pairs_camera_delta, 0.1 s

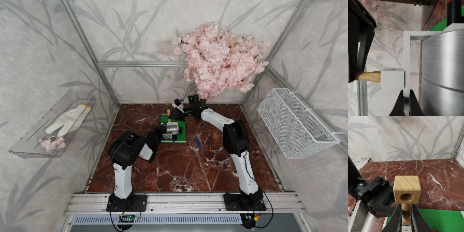R -26 2 790, -96 24 13, -8 -70 71, 10. L -62 62 838, 35 -67 65, 2 70 71, 8. Camera 797, 0 -64 -77

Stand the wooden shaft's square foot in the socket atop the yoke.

R: position x=+1 y=-1 z=+2 rotation rx=+0.6 ry=+0.2 rz=+0.3 grip=-10 | L: position x=+0 y=+0 z=+0 grip=-8
